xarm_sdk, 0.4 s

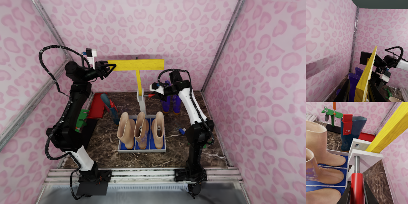R 406 -72 317, 15 86 -49, 96 -1 27, 21. L 450 135 523, 35 -92 18, -93 -33 14, 29. Camera -112 -82 889, 63 1 -78, -1 -100 -2
right.set_servo_cartesian([405.8, -72.2, 316.6, 150.6, -56.0, 114.6])
right.set_gripper_position(191)
left.set_servo_cartesian([450.0, 135.4, 523.3, 38.7, -77.0, 71.6])
left.set_gripper_position(262)

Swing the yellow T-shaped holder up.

right.set_servo_cartesian([406.8, -42.7, 316.2, 151.0, -55.8, 113.8])
right.set_gripper_position(0)
left.set_servo_cartesian([485.5, 144.5, 516.3, 54.3, -70.0, 56.7])
left.set_gripper_position(256)
